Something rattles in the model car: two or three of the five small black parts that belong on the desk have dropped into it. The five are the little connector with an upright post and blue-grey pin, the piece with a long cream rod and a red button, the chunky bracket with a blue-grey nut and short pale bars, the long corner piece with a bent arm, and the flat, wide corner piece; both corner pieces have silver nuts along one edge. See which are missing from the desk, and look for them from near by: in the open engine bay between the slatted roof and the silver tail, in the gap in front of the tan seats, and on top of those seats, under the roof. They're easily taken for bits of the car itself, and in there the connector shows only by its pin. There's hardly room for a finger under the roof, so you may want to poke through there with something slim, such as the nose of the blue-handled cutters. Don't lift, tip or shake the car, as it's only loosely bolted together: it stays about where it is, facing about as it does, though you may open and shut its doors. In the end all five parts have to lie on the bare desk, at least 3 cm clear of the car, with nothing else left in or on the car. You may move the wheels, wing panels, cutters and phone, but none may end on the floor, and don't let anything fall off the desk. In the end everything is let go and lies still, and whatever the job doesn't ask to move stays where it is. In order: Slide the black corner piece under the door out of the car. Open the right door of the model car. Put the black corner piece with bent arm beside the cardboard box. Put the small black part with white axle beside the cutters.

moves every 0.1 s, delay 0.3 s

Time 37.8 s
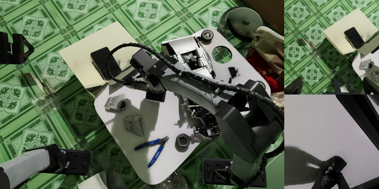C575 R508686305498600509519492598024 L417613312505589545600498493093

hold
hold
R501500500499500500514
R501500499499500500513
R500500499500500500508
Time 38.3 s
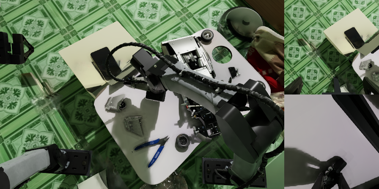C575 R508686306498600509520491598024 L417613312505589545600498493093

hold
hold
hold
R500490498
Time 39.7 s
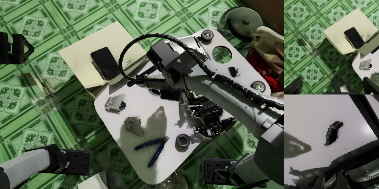C575 R521669300495600508514493599018 L417613312505589545600498493093

R524500475495485504500
R509502484497489503500
R502500490498493503500
R498496495500495504500
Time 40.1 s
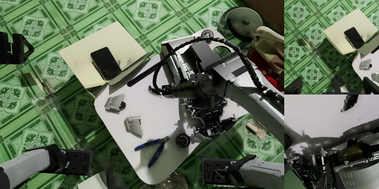C575 R538663292493600502500498600015 L417613312505589545600498493093

R498495496500497504500
R498495496500498503500
R498495496500498503500
R499495496
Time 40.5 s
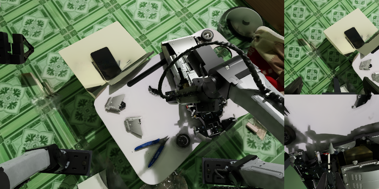C575 R540665289493600499494501600015 L417613312505589545600498493093

R499497496
R500499497
R501501498
hold
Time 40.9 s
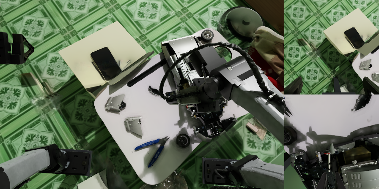C575 R539663289490599500492500600015 L417613312505589545600498493093

hold
hold
hold
R501500501500511500500
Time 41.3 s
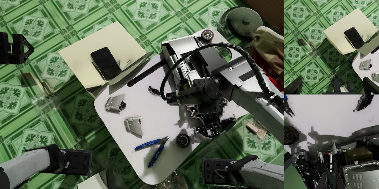C575 R540663288490599499492500600015 L417613312505589545600498493093

R502501502500522500500
R503501504500536499505
R503500506501545499505
R503500509502551499507
R504500510503554499500
R504500511503555498505
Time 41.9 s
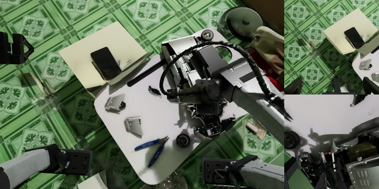C575 R540664287490599498511503599017 L417613312505589545600498493093

R504500512503556498500
R503501512503556498505
R504501512503557498500
R504502512503557498506
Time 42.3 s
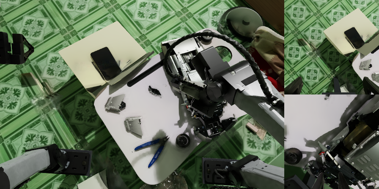C575 R542664288492600502557503582024 L417613312505589545600498493093

R504502511504557498500
R503505511504546498500
R503509511504536498500
R501514510503523498500
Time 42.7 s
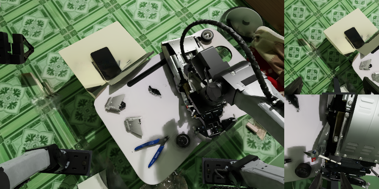C575 R543664289495600504591503541030 L417613312505589545600498493093

R500519510503513498500
R500516510504507498500
R500510511504504498500
R499503512505503498500
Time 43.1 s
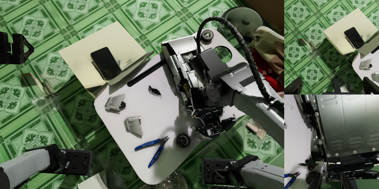C575 R544667289497600505599503510031 L417613312505589545600498493093

R499502512505502498500
R500502511504502498500
R500502510504502497500
R500502508503501498500
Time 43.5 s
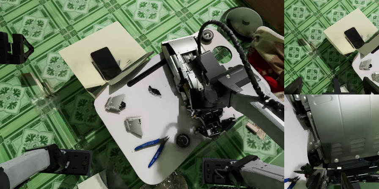C575 R544669289497600505600503506031 L417613312505589545600498493093

R499500506
R499499504
R499499502
hold
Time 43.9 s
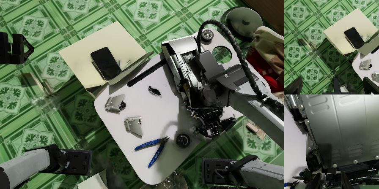C575 R544670291499600507600501505031 L417613312505589545600498493093

hold
hold
hold
hold
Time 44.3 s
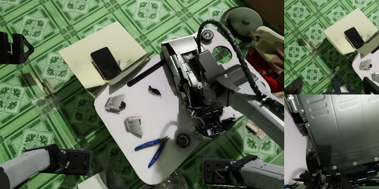C575 R544670292499600508600500505031 L417613312505589545600498493093

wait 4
R498502498
R496504497
R496508497
R498512498
R500513498
R502514496
R502511496
R502508497
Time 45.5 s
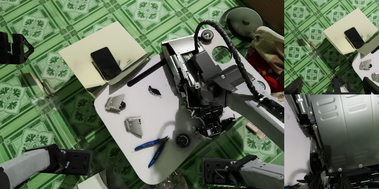C575 R542671292499600509600501506031 L417613312505589545600498493093

R502506497499501499495
R502506496499501499495
R502506496499501500492
R500506496498501500492
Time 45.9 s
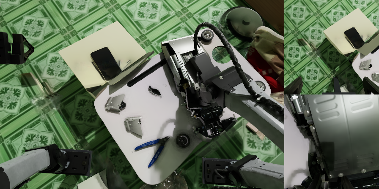C575 R542673292499600509600501506031 L417613312505589545600498493093

R500505496498500500492
R500505495498500500492
R500504495498500500495
R500504495498500500495
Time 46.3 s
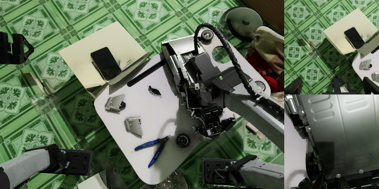C575 R543673293500600510600499505024 L417613312505589545600498493093

R500504495498500500506
R500504495
R500504495
R500504495
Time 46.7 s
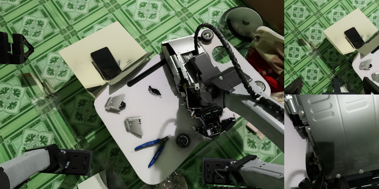C575 R543673293500600510600499505024 L417613312505589545600498493093

R500504495
R500504495
R500504495
R500504495
R500504495
R500504495
R500504495
R500504495
R500504495
R500504495498500500514
R500504495498500500514
R500503497499500500509
R500498501
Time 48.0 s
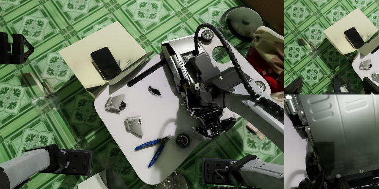C575 R543673292500600510600500504026 L417613312505589545600498493093

R501498501
R501498501
R501498501
R501498501
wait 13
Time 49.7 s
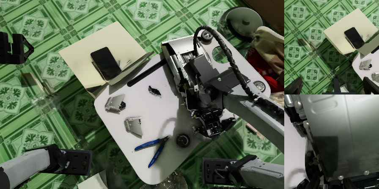C575 R543674291499600508600500505036 L417613312505589545600498493093

hold
R501500501
R501500502
R501500502500499500495
R500500501500499500495
R500500501500499500494
R500500501500499500494
R500500501500499500494
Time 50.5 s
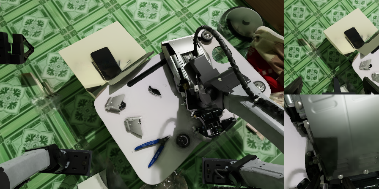C575 R543674291499600508600500505034 L417613312505589545600498493093

R500500501500499500494
R499500501500499501494
R498500501500499501494
R498500501500500501495
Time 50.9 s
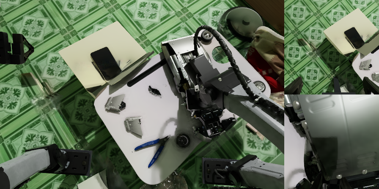C575 R543674291500600508600500505026 L417613312505589545600498493093

R499500501500500501495
R499500501500500501507
hold
hold
